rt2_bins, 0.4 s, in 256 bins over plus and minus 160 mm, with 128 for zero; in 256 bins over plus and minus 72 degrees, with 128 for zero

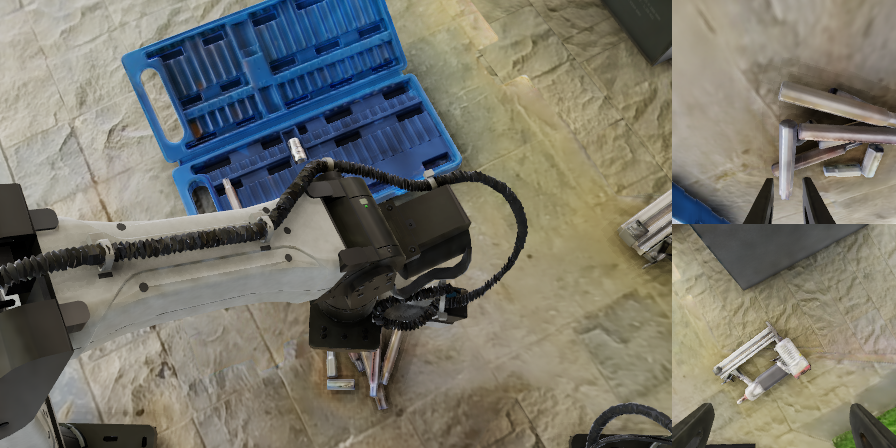R 277 -482 322, 48 -2 -87, -3 -100 1, 94. L 150 17 38, 0 4 -100, -100 3 0, 20. Camera -1 -2 716, 35 4 -94, 2 -100 -4

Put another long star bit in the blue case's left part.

0 128 128 128 128 128 128 0 129 128 128 128 128 128 199
